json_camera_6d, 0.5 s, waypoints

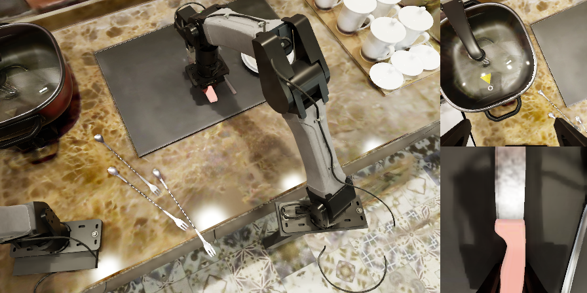R -36 -172 834, -3 34 94, 89 -42 18, 25. L -443 -157 502, -5 -6 100, 100 -6 5, 92. Camera 713, 0 -40 -91
{"right": {"position": [-0.036, -0.172, 0.834], "rotation": [-0.453, -0.842, 0.291, 0.891, -0.416, 0.183], "gripper": 0.025}, "left": {"position": [-0.443, -0.157, 0.502], "rotation": [-0.054, -0.997, -0.059, 0.997, -0.057, 0.049], "gripper": 0.092}}

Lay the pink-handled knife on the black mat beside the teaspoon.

{"right": {"position": [-0.036, -0.175, 0.824], "rotation": [-0.457, -0.839, 0.296, 0.889, -0.417, 0.191], "gripper": 0.042}, "left": {"position": [-0.442, -0.157, 0.502], "rotation": [-0.054, -0.997, -0.059, 0.997, -0.057, 0.048], "gripper": 0.092}}
